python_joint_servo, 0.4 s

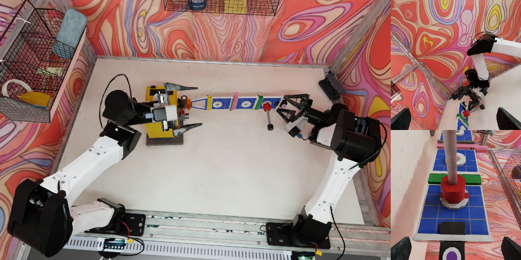R joints -18 134 62 81 -84 -83, 458 -281 99, 41 91 1, -2 0 100, 91. L joints -21 71 45 44 62 23, 257 47 349, 11 -98 14, -78 -17 -61, 91. Camera -87 24 853, 48 3 -88, 6 -100 0
right.servo_j([-0.321, 2.346, 1.085, 1.409, -1.467, -1.446])
right.gripper.move(0.091)
left.servo_j([-0.369, 1.245, 0.783, 0.764, 1.075, 0.402])
left.gripper.move(0.091)

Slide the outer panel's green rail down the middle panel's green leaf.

right.servo_j([-0.354, 2.355, 1.068, 1.462, -1.493, -1.403])
